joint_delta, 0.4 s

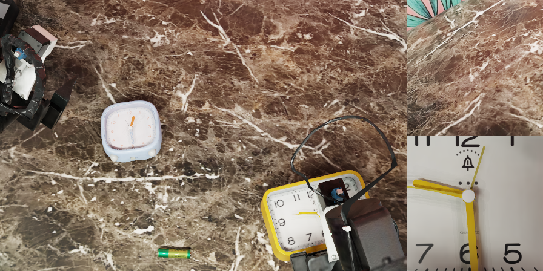R joints 34 70 41 -44 4 6, 209 -172 75, 29 12 -95, 46 -89 3, 87. L joints 3 76 26 22 10 26, 372 289 115, 87 -15 -47, -32 -90 -30, 88. Camera 124 -13 754, 30 8 -95, 25 -97 0

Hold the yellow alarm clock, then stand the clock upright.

R408614637408376201481 L513441588331641699499
